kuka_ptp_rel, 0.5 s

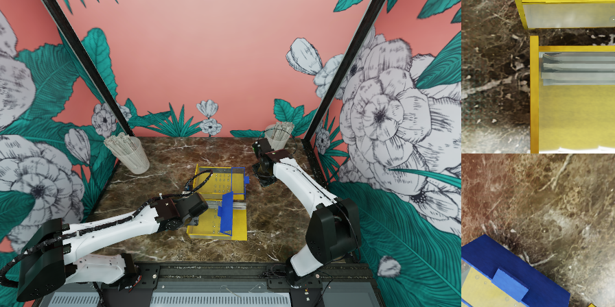R joints 19 95 78 -56 6 82, 352 -202 139, 31 0 -95, -85 -44 -28, 39. L joints -55 82 52 -45 -20 -51, 208 101 83, 41 -1 -91, -4 -100 0, 4. Camera -52 -61 799, 64 -1 -77, 0 -100 1

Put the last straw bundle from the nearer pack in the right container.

R: PTP_REL {A1 3.51, A2 0.83, A3 -4.07, A4 -0.18, A5 -7.03, A6 13.61}
R: GRIP(40.0)
L: GRIP(1.1)
